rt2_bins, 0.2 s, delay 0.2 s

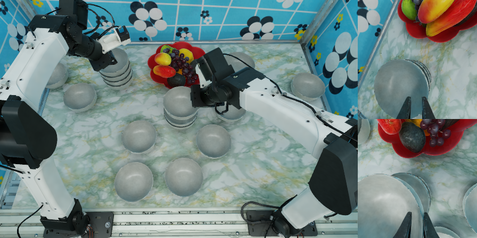R 368 -60 125, 38 33 -87, 18 -94 -27, 15. L 495 219 179, 42 -29 -86, -85 -46 -25, 14. Camera 4 -2 711, 45 0 -89, -1 -100 -1

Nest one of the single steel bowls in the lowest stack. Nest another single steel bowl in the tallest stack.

0 127 128 120 128 129 128 255 129 152 135 127 126 131 151
